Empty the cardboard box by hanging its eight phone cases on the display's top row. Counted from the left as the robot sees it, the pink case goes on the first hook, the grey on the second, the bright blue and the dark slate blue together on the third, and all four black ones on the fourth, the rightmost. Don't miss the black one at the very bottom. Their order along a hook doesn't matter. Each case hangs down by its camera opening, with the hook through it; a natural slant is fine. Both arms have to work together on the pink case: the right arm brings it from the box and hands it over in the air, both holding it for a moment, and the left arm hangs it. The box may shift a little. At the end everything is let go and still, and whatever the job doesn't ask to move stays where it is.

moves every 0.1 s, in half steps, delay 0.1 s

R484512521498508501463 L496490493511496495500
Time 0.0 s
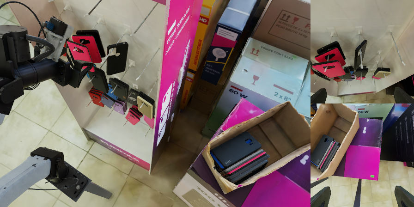C563 R596627251527587541583501444093 L447629349545557569584499446092

R466522544495516503463 L491480487521492489500
R468522543495518503483 L491474487521492489500
R474524542495528503500 L489466483524490486500
R475528548494532501500 L488468486525488483500
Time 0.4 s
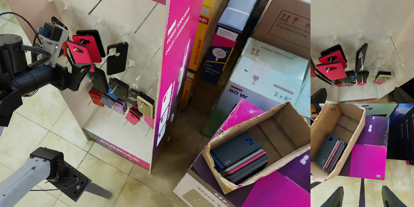C563 R590630258525589538581502442056 L446627347546548575585501447092

R474526547496530500500 L489478487520488486500
R475528548496534500500 L489476487520488486500
R472528552496536500500 L489472487521488485500
R472526552496534500500 L487472487521488485500
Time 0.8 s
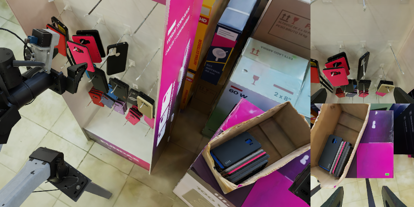C563 R583636266527591531575500434056 L445623345545535582588502452092

R471522557497536499500 L487472487521488485500
R470512560501536497500 L487472487523488484500
R466506562503536496500 L486472485523488484500
R467508564501536497500 L485472483523488484500
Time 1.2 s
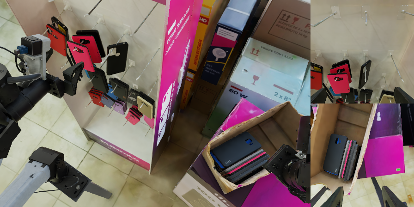C563 R576643275528594521566497425056 L443619342543520588590502456092

R466510566501536497500 L483470484523486484500
R466510566503534496500 L484470486523486484500
R472524561502532499500 L485478492514488488500
R479534555499528503500 L484488499505490493500
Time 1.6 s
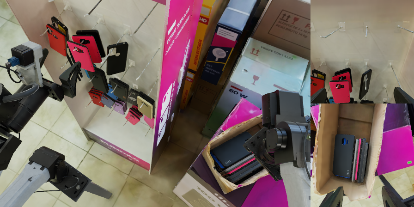C563 R568648285529595512555494417056 L443615340541505591591502459092

R488528539498522501500 L487492502502492495500
R496530529497514504500 L493492499502496495500
R501528520498510505500 L495492498503496496500
R504530516499506507500 L495492498503498496500
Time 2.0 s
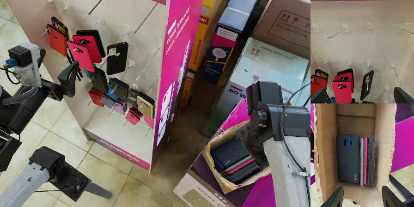C563 R567656290528596505547491412056 L441615340538505592592501462092

R502522513498504505500 L496492497
R506524508498504505500 L498492496
R507528505496502504500 L498492496
R509532504494502505500 L496492497
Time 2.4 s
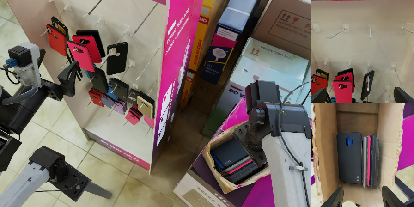C563 R566659292525597504546492412056 L441615340538505593593501462092

R509532504494502505500 L498492496
R507530505494502505500 L498492496
R506526504495500503500 L498492496
R506526504495500503500 L498492496
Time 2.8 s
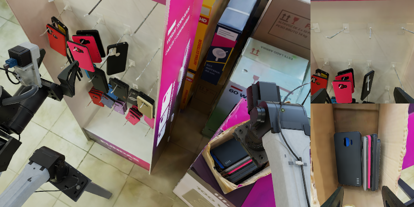C563 R567663292523597502545491411056 L441615340538505593593501462092

R506524504 L498492496
R506520504 L498492496
R505514502 L498492496
R505510502 L498492496
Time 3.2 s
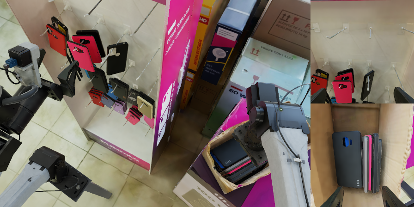C563 R567665292522598500545490411056 L441615340538504593593501462092

R506510504 L499492498
R506510504 L499494498
R506510504 L500496500
R506510504 L500496500
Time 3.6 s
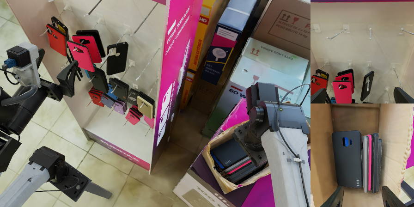C563 R567665292522598500545490411056 L441614339538504593593500462092

R506510504
R505510502
R503508501
R503504501
hold
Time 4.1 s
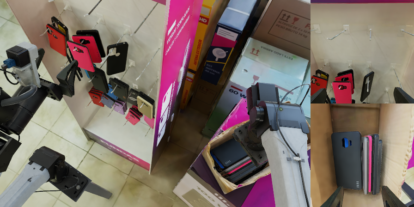C563 R568666293522598500545490411056 L441614339538503593593500462092

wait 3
R518514504496500496466
R538528508491500491466
R550534511489500487484
R553528512492500484500
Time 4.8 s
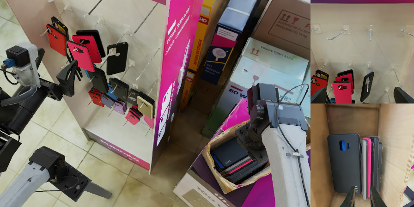C563 R569668293521598497545487411023 L441614339538503593593500462092

R547514512496500482500
R537506511496498484500
R530504510497498486500
R526502512498498487500
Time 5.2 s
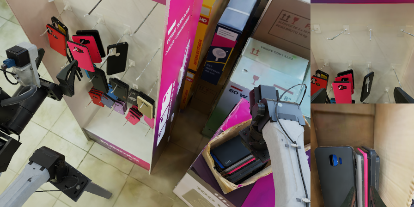C563 R576676293526596490543479413022 L441614339538503593593500462092

R524500512499500489500
R520500513500500491500
R515498513501500493500
R512498514501500493500
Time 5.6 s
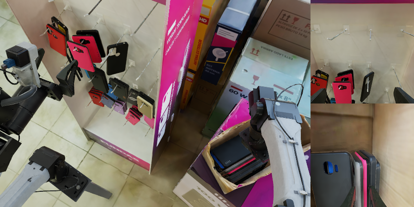C563 R578679293528595486543474414022 L441614339538503593593500462092

R512494514503500492500
R511490513504500494500
R509484513505500493500
R509482513505500493500
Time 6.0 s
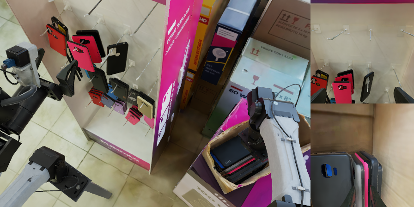C563 R578680293528595484543473414022 L441614339538503593593500462092

R509482513505500493500
R509482513505500493500
R509484513505500493500
R508484512505500493500
R506486508504500496500
R506488508
R505488506
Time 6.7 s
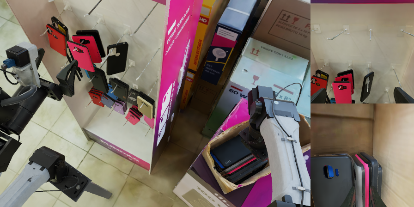C563 R578680294529594485543473414022 L441614339538503593593500462092

R505488506
R505488506
R505488506
R505488506
R505488506
R503490505
R502492504
R501494502
R501496502
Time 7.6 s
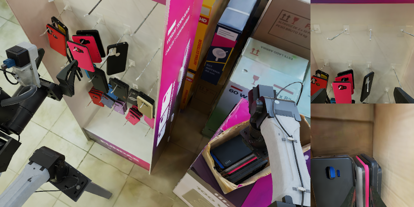C563 R579679294530594486543474414022 L441614339538503593593500462092

R500496500
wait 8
R500504500499500498500
R500510500497500499500
R499516498496500500500
R499522498494500501500
R498530496492500502500
R500534496490500503500
R500534496490500503500
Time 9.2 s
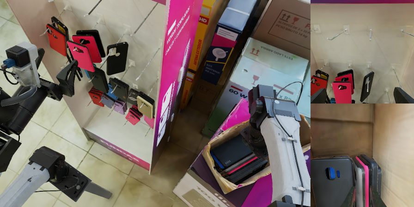C563 R579679294531594486543473414022 L441614339538503593593500462092

R500530496490500503500
R498524496492500502500
R498520496494500501500
R498518496494500501500
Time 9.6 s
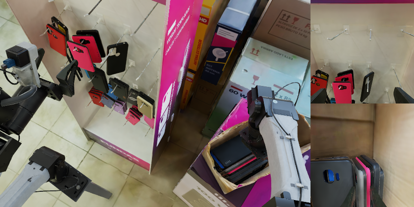C563 R579681294530594484543472414022 L441614339538503593593500462092

R497518499494500501500
R495518503494500501500
R495518503494500501495
R495516503494500501495
R495516503496500500494
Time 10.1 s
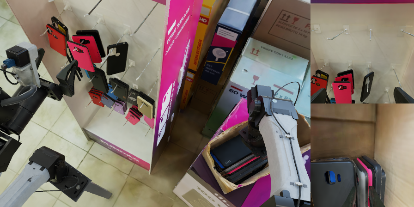C563 R580681295531594484543472414019 L441614339538503593593500462092

R496516500496500500494
R495516498494500501494
R494516496494500501495
R495516498495500503495
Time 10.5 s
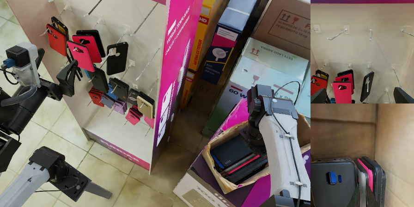C563 R580681296531594485543472414009 L441614339538503593593500462092

R494516496495500503495
R492518497495500503500
R491520496493500504500
R492520493493500504500
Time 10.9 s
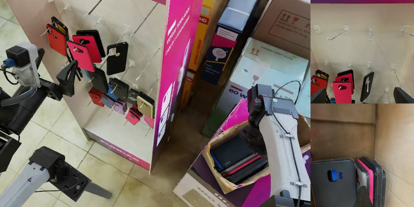C563 R580681296531594485543472414000 L441614339538503593593500462092

R491520496493500504500
R491516496493500504500
R491514496495500503500
R492510497495500503500
R492508497495500503500
R492508497495500503500
R492510497495500503500
R492512497495500503500
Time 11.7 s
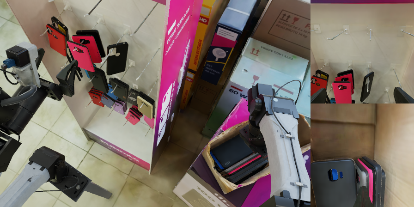C563 R580680296531594485543472414000 L441614339538503593593500462092

R492512497495500503500
R492514497495500503500
R492514497495500503500
R492514497495500503500
R491514496495500503500
R492514497495500503500
R494512496495500503500
R494512496495500503500
R494512496
R492512497
R494506496496500504521
R496500493497502508521
R496496493499502512512
R496492493500504513500
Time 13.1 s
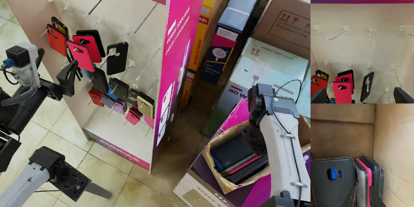C563 R580680295531594484542472414021 L441614340538503593593500462092

R497492495499502512500
R495496498500502509500
R493500499499500507500
R493504499499500507500
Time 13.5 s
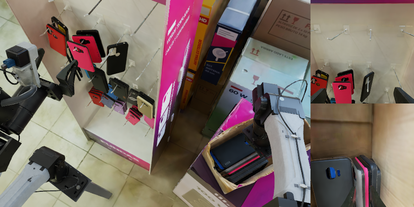C563 R580679295528595484542473413021 L441614340538503593593500462092

R495504498
R495504498
R495504498
R495504498
R495504498
R495504498
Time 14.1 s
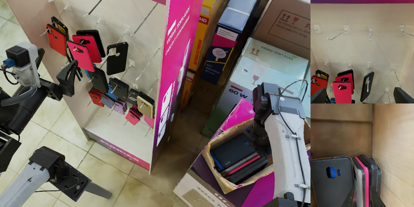C563 R580678295527595484542474413021 L441614340538503593593500462092

R495504498
R496502497
hold
hold
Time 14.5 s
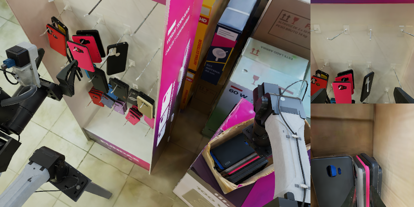C563 R580679295525595484542474413021 L441614340538503593593500462092

hold
R501508497496500500500
R501516497
R501522497494500501500
R501526497492500502500
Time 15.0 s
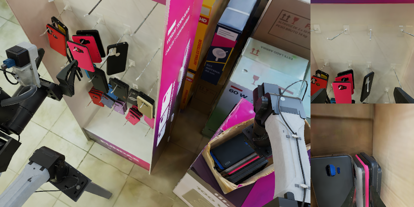C563 R579679294525595483542474413021 L441614340538503593593500462092

R501526497492500502500
R501526497494500501500
R501522497494500501500
R500520496
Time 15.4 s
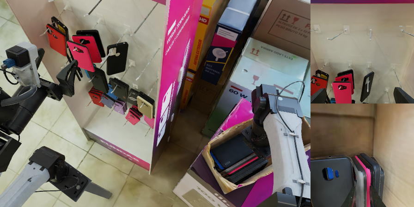C563 R580681294524595481543472414021 L441614340538503593593500462092

R501520497
R501514497
R501516497
R501516497
R501514497
R500514496
R501514497
R501516497
R501514497
R501514497
R501514497
R501514497
R501514497
R501514497496500500495
R500514496496500500495
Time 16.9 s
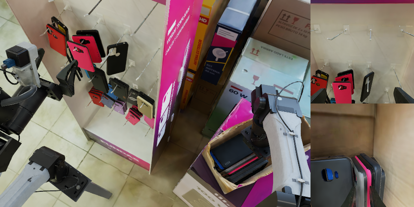C563 R580682294524595480543471414020 L441614340538503593593500462092

R498514496496500500494
R498514496496500502494
R498514496496500502494
R498514496496500502495
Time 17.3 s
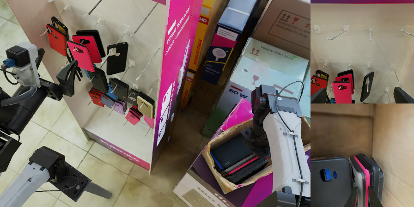C563 R580682293525595479543470415016 L441614340538503593593500462092

R496516497496500502507
R496516497
R496516497
R496516497
